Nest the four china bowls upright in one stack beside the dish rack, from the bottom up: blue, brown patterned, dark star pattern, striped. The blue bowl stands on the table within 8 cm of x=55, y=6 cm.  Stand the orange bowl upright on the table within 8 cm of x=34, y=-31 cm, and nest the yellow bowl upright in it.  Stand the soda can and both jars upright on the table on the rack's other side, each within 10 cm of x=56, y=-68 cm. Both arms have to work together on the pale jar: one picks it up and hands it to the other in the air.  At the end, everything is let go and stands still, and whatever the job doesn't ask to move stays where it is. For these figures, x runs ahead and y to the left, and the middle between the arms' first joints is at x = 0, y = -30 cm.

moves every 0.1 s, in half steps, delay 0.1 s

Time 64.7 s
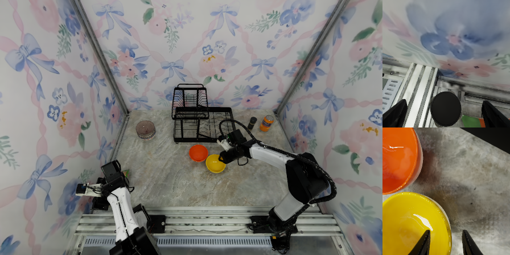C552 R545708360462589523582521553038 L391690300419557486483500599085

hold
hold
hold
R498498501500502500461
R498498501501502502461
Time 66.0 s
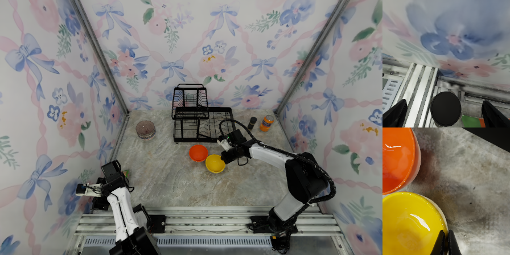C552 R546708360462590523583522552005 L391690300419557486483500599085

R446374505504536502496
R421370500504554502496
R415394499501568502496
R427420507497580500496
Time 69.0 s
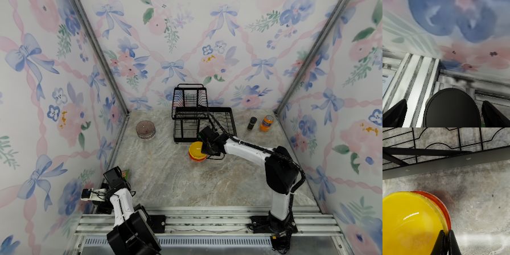C552 R525701369488590542597519487005 L389704299421559485483503598085

R498524501 L492492507
R500518500 L495494504
R502516499 L496496501
R503516497 L497496500
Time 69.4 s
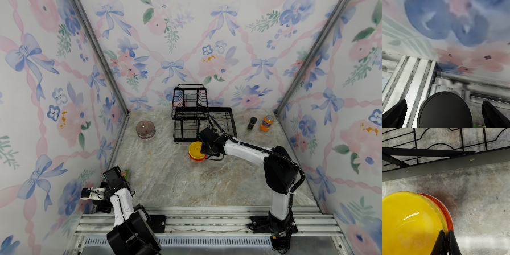C552 R524702370487589544597521487005 L389703300420558486483501599085

R503514497
R502508499
R500504500
hold
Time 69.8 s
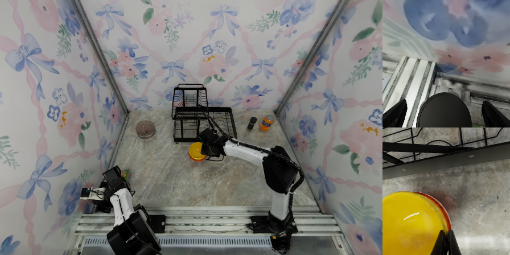C552 R524704370487589543597520487005 L388703300420558486484501599085

hold
R500502500500500500524 L500498500501500502460
R500500500500500500524 L498498501501500502460
R502502499500500500518 L500500500501500502460
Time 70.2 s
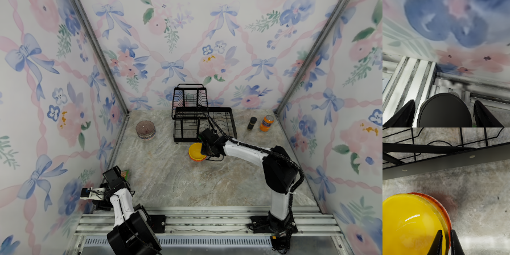C552 R524704370487589544597521487018 L388703300420558486484501599060

R503502497 L500500500500500500460
R505502496 L500500500500498500460
R503502497 L500500500500498500460
R503480497 L500482500
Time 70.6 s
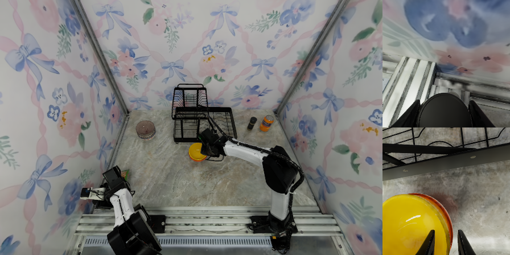C552 R524704370487589544597521487027 L388703300420558486484501599054

R503460497 L500464500
R502422493503492497505 L500422500
R498384491510484499505 L498380504501500502490
R496384477523464499510 L516368528504522505490
R499396462533446498508 L542386543501544502490
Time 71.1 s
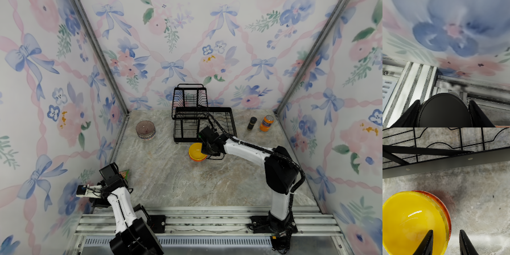C552 R525699369487589543598518490033 L388692301419558487484500599054

R501420452541434499511 L570432553495566497490
R498442454544428499507 L579460558490574495490
R487446461546424505510 L579470564489578496490
R476438466549422511507 L577466571493580498490
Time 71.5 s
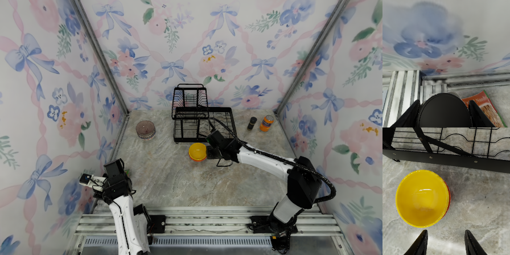C552 R528691360476583550597515521046 L398681309419557515517498599054

R468428466551420519511 L577460574496580501490
R466424466551418525508 L578454578501582502490
R466424463549418529511 L579448580504582502490
R469424464547418533507 L579446582507584502490
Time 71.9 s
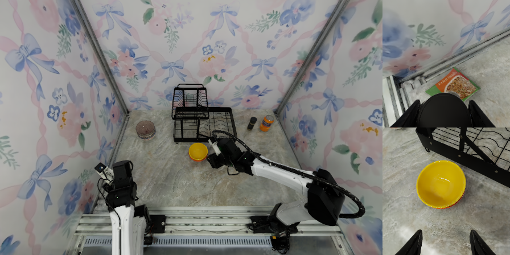C552 R528688353454573551582511557059 L410680320433560544555501583054

R468422459545416537510 L583442587508586501490
R468422454544414541507 L588436593513590502490
R467420447541414544511 L594428596517592501490
R469420440539412545507 L599424597520594501490
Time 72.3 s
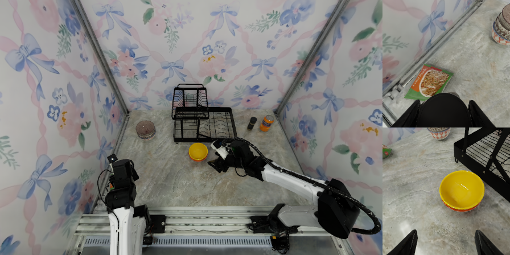C552 R528685348430559540556511582071 L420679328456564562583502556054

R471422435535414547509 L609422586523594502490
R477424433533416548506 L616420577524596500490
R480434440527428543506 L626420560526596499490
R484446445520440536500 L633420549527596498490
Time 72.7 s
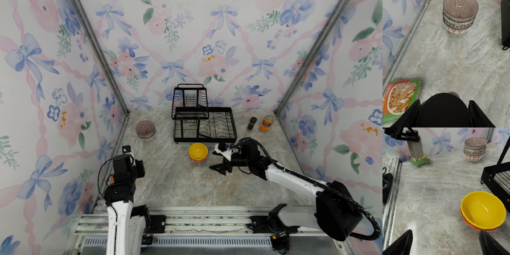C552 R526678342410540518523507597082 L434677337487567573599500517054

R487462458514456525500 L642422533527596498490
R492468470510470518500 L647424521527596495490
R496474480508480512500 L651426512526594493490
R498478486506486510500 L650428505525592492490
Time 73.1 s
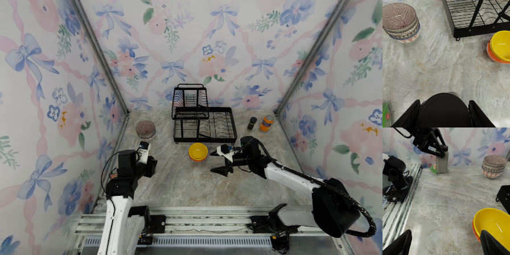C552 R524675338405531504505504600083 L453675340522566572596498472054

R499480490505490509500 L650430502523590490490
R499480493505492509500 L649428501523590490490
R499484493502494506500 L649428501524590488490
R499488496503496503500 L649426501524590485490
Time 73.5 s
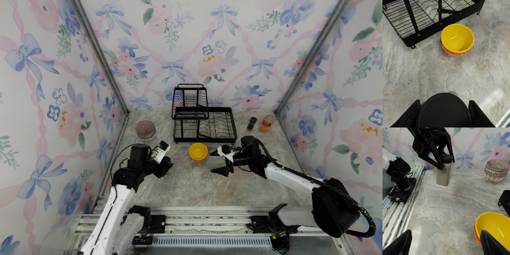C552 R524674337404528501502503600083 L474674339551567553575495434054

R500492497 L649428498524590482490
R500494500 L651424494523590480490
R501494502 L647426492521588479490
R501496502 L641428489520586477490
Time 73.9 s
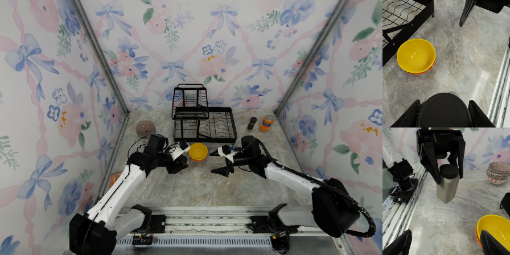C552 R524673336404527500500502600083 L495673339569567526541494409054

R501496502 L613436487517572477490
R500496500 L591442483513560478490
R500496500 L557448480507540481490
R500496500 L536452480506528482490
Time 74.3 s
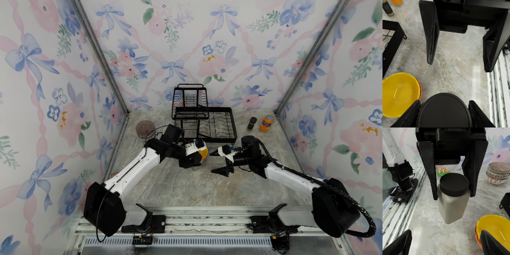C552 R524673336404527500500502600083 L511670340577564506511497401054

L523456480504518483490
L520458483503514485490
L520456483503512485490
L518456484501512483490
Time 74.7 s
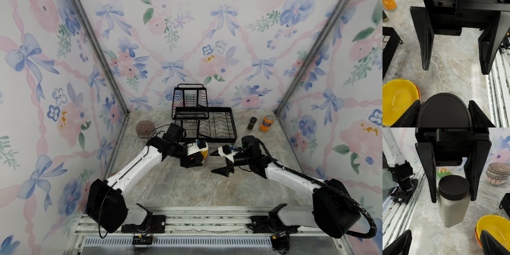C552 R524673336404527500500502600083 L512669339577563504506498400054

L517460486501512486490
L512468490501508489490
L508482491499506493490
L503494495
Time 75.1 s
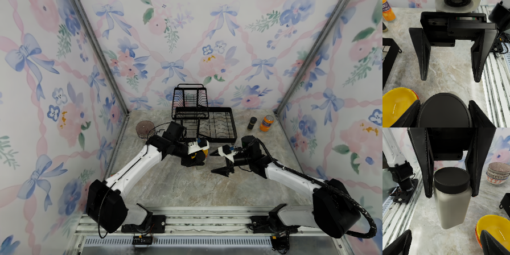C552 R524673336404527500500502600083 L514665338581559501502499400054

hold
hold
hold
hold
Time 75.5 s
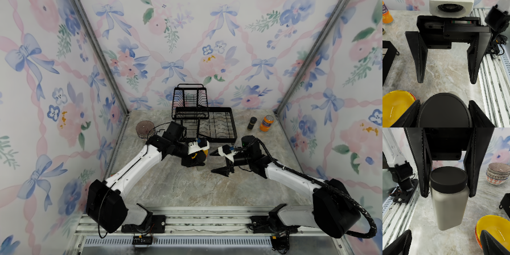C552 R524673336404527500500502600083 L514664337581558499500498400054

hold
R481504503
R460508503
R436514505
R420522508
R430522513
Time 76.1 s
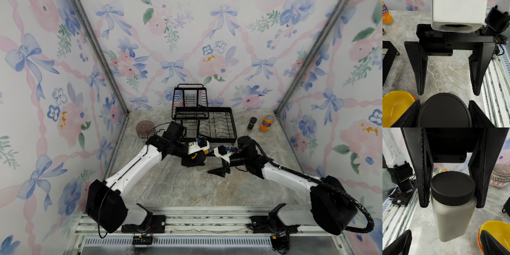C552 R518674335404528498499501600083 L514664337581558499500498400054

R443514517500506503500
R466504519501506504500
R480498517501506504500
R491500511
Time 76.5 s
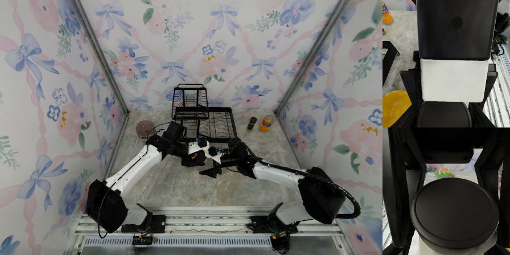C552 R510676336404528499500502600083 L514664337582558499500498400054

R494502508
R494504505
R493504504
R494506502
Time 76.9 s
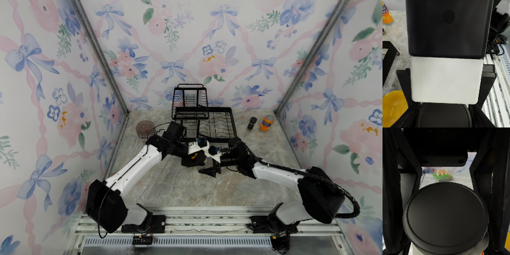C552 R509675337404527501501502600083 L514664337582558499500498400054

R496506501
hold
hold
hold
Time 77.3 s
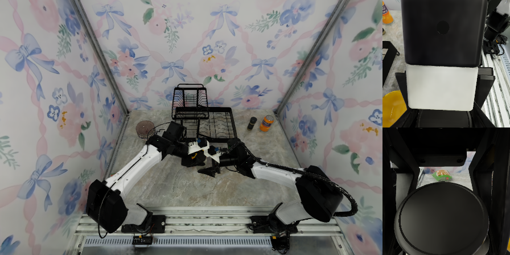C552 R509676337404527501501502600083 L514664337582558499500498400054

hold
hold
R502504499500498500460
R502502499500498500460
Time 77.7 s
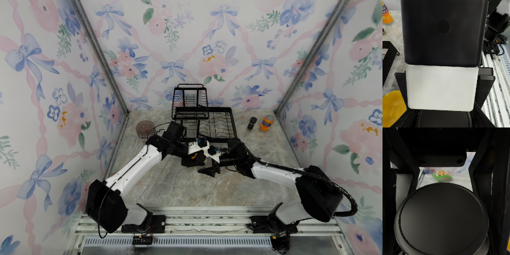C552 R509676337404527501501502600075 L514664337582558499500498400054

R502502499500498500460
R503502500502500499460
R503502500502500499460
R502502499500500500460
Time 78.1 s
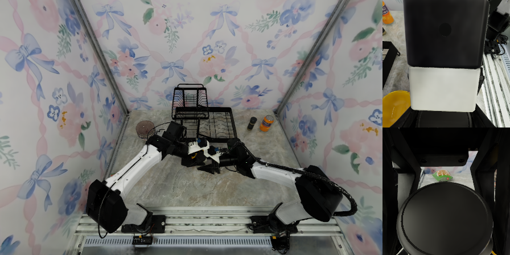C552 R509676337404527500501502600053 L514664337581558499500499400054

R502502499 L499502498500500500533
R502502499 L500502497500500500533
L500502497500500500528
hold
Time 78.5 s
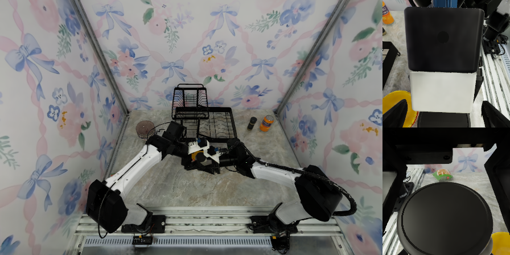C552 R509677337404528500501503600053 L514664337581558499500499400085

R500494500
R500494500
R500494500
R518494500503502500490 L486494499
R539494503503506500490 L473484499
R581496512503516500490 L448466498
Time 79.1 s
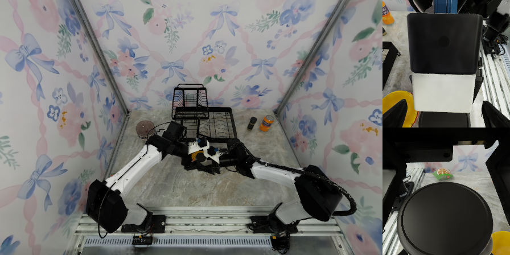C552 R509678337404528500501503600053 L514664338581558500500499400085

R615492523503524503490 L427446495
R631498548504538505490 L414436487
R631508563503546503490 L411438476496506501500
R626520579501554504490 L427456468491508502500
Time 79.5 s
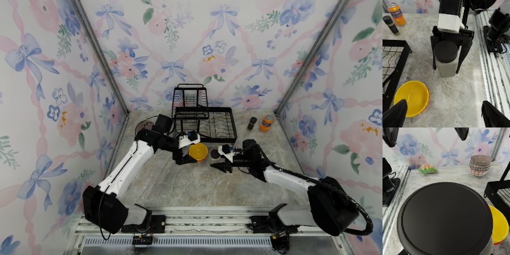C552 R528679344406529519521502598053 L503655341582557505504503400085

R625520590503558503490 L443470465489510502500
R624516601505564503490 L469492464484512500500
R627510610508566503490 L485504471484510500500
R629514613508568503490 L496512477486508499500
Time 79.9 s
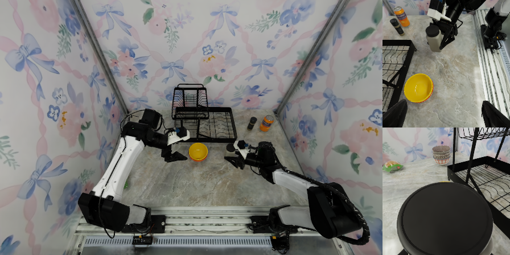C552 R550685357417530548551503586053 L495648340581558505503505400085

R632522613507570502490 L498510483487504498500
R635520613507572502490 L500508487489504499500
R636514615510574502490 L498508489489502499500
R642508618513576502490 L498508491489502499500
